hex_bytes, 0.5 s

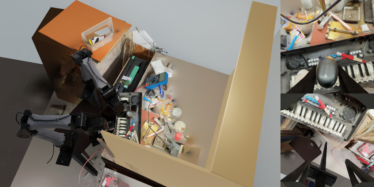R -229 1116 394, 23 97 8, 34 0 -94, 92. L -70 1175 558, 56 82 -7, -22 7 -97, 52. Camera 1355, 0 86 52, 100 0 0

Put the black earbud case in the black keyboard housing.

8008008008008008000006618728DD82F8177E37A1
